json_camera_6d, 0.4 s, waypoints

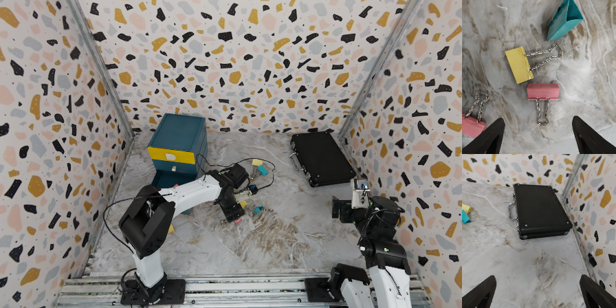R 399 152 762, 11 -36 93, 99 -5 -14, 89. L 6 215 875, 19 54 82, 44 70 -56, 73. Camera 874, 3 -66 -75
{"right": {"position": [0.399, 0.152, 0.762], "rotation": [-0.095, -0.933, -0.347, 0.989, -0.049, -0.139], "gripper": 0.089}, "left": {"position": [0.006, 0.215, 0.875], "rotation": [0.876, -0.469, 0.109, 0.445, 0.701, -0.557], "gripper": 0.073}}

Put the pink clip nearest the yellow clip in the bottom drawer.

{"right": {"position": [0.399, 0.151, 0.762], "rotation": [-0.094, -0.933, -0.347, 0.989, -0.049, -0.138], "gripper": 0.089}, "left": {"position": [0.020, 0.218, 0.885], "rotation": [0.859, -0.507, 0.067, 0.451, 0.689, -0.567], "gripper": 0.074}}
